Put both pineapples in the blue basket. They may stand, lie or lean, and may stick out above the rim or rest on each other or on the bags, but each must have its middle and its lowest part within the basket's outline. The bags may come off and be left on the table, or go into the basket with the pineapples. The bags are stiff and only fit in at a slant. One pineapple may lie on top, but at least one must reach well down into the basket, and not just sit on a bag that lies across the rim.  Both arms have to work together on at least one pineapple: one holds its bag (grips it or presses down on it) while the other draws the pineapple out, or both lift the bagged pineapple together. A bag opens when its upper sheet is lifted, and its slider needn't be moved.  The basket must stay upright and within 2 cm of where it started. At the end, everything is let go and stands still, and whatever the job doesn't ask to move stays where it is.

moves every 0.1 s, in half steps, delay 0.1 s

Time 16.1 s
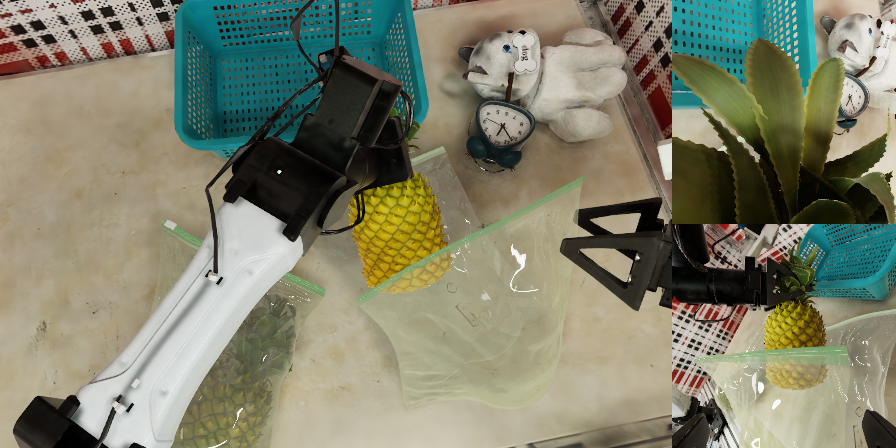C571 R557628293414531541550569552094 L513646326536577553590456501052

R536470482510510488500 L459360545548496508490
R521468466509506490500 L455358546550496510490
R509466454507502493500 L454354550552496510490
R500468453505502493500 L455360546550496508490
R488466449503500495500 L448362555552496508490
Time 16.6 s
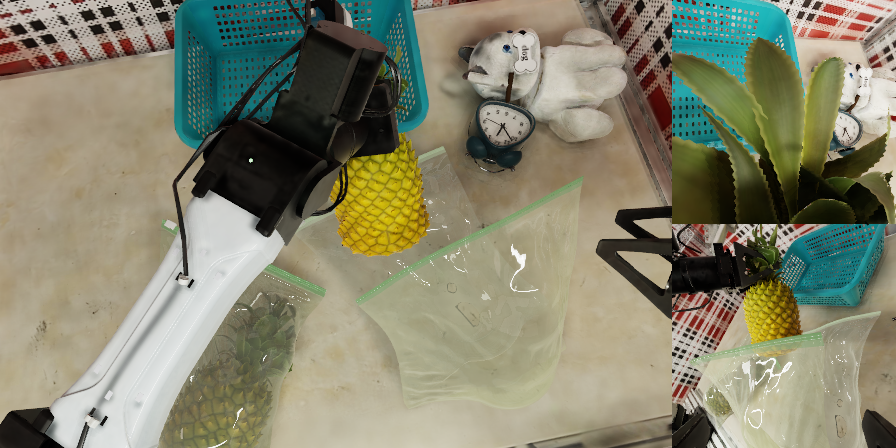C571 R564623291420534549558564551094 L507633333531567567593465492052

R475468445 L443370560554496509490
R474472452 L446378555550496508490
R463476459 L439382563552496508490
R454482465 L436388567554496507490
R453486471 L440392565554498505490
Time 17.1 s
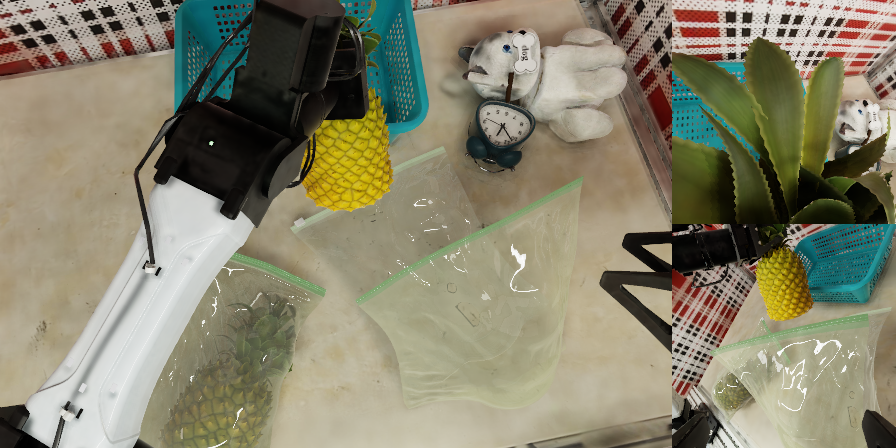C571 R559617282420534549559562552094 L499624344527556578596475485052

R455496487 L434404568552496506490
R459504507494506503500 L434408570552498506490
R456508517494506501500 L435406572554498505490
R457510537494508501500 L437416575554500505490
R458510552496510501500 L440432577550502508490
